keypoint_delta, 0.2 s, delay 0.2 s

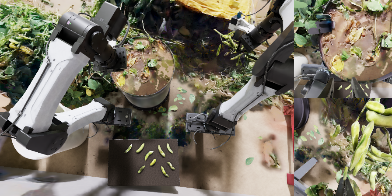R 359 636 354, -20 98 -6, 80 19 57, 3. L -132 519 236, 6 99 13, 100 -7 4, 30. Camera 927, -5 97 23, 100 6 0

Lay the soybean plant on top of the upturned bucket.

R513444492479494517473494510 L483468516513492526504496530
